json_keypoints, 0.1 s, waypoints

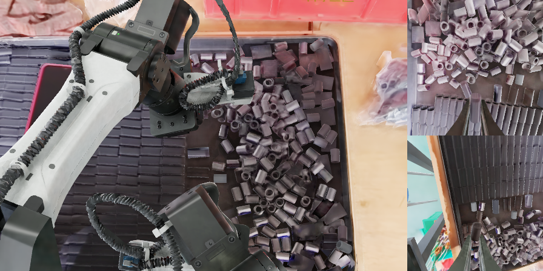R 182 -40 91, 21 20 -96, 98 -10 19, 11. L 392 -19 67, 5 -33 -94, -99 -10 -2, 15. Camera 130 -68 787, 30 5 -95, 2 -100 -5
{"right": {"points": [156.6, -63.9, 205.9, 166.7, -38.6, 88.0, 197.1, -41.7, 94.1]}, "left": {"points": [385.9, 20.7, 180.3, 374.7, -20.6, 66.8, 409.9, -17.1, 67.6]}}

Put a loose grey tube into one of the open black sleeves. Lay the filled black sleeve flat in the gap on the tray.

{"right": {"points": [188.3, -73.4, 226.6, 229.5, -47.0, 116.6, 247.7, -48.8, 124.8]}, "left": {"points": [383.9, 33.3, 238.3, 395.0, -4.0, 124.4, 414.2, 1.3, 126.2]}}
